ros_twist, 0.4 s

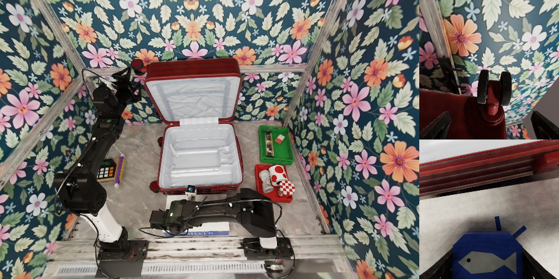R 125 15 100, 48 -9 -87, -18 -98 1, 72. L 557 243 479, 95 -25 20, -20 6 98, 91. Camera -135 -72 897, 64 0 -77, -2 -100 -2

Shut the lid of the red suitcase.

right_twist: {linear: {x: 0.076, y: -0.067, z: 0.089}, angular: {x: -0.14, y: -0.02, z: -0.08}}
right_gripper: {position: 0.031}
left_twist: {linear: {x: 0.001, y: 0.000, z: 0.000}, angular: {x: 0.00, y: 0.00, z: 0.00}}
left_gripper: {position: 0.092}
